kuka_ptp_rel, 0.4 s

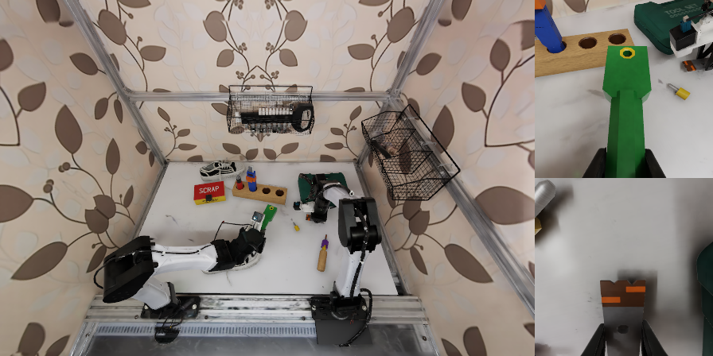R joints 5 114 76 -51 1 -71, 360 -271 27, 2 0 -100, 97 -24 2, 29. L joints -64 90 44 6 -32 -24, 254 -16 122, 75 -36 -55, -43 -90 0, 28. Camera -123 -57 912, 63 1 -77, 1 -100 -1

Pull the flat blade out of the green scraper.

R: PTP_REL {A1 -0.09, A2 -0.08, A3 0.15, A4 -0.07, A5 0.00, A6 -0.09}
R: GRIP(0.0)
L: GRIP(0.0)
